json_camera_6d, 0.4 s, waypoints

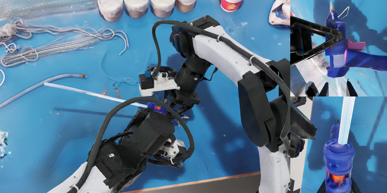R 59 42 871, -41 77 50, -22 -61 76, 25. L 5 47 814, 17 -41 90, -50 75 43, 22. Camera 904, -2 -36 -93
{"right": {"position": [0.059, 0.042, 0.871], "rotation": [-0.886, -0.198, -0.419, -0.222, -0.612, 0.759], "gripper": 0.025}, "left": {"position": [0.005, 0.047, 0.814], "rotation": [0.851, 0.519, 0.080, -0.498, 0.750, 0.434], "gripper": 0.022}}

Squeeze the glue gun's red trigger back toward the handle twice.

{"right": {"position": [0.062, 0.042, 0.873], "rotation": [-0.894, -0.186, -0.408, -0.218, -0.615, 0.758], "gripper": 0.000}, "left": {"position": [0.002, 0.063, 0.807], "rotation": [0.963, 0.266, -0.035, -0.201, 0.800, 0.565], "gripper": 0.063}}
